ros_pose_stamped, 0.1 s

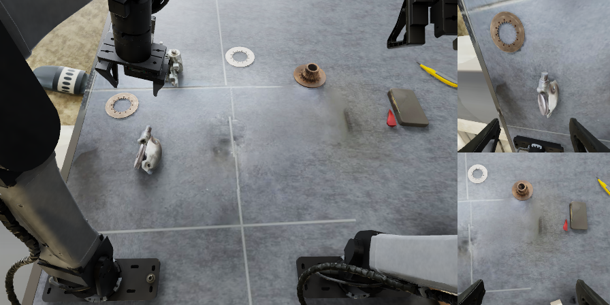R 276 -281 311, 47 -1 -88, -3 -100 0, 93. L 333 181 164, 2 24 -97, -7 -97 -24, 74. Camera -43 9 554, 50 -2 -87, -1 -100 1
right_pose: {position: {x: 0.2764, y: -0.2807, z: 0.3114}, orientation: {x: 0.971, y: -0.013, z: 0.240, w: 0.004}}
right_gripper: {position: 0.0932}
left_pose: {position: {x: 0.3325, y: 0.1808, z: 0.1645}, orientation: {x: -0.992, y: 0.039, z: -0.007, w: 0.120}}
left_gripper: {position: 0.0738}

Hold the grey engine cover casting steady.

left_pose: {position: {x: 0.3381, y: 0.1761, z: 0.1343}, orientation: {x: -0.984, y: 0.027, z: 0.048, w: 0.170}}
left_gripper: {position: 0.0671}
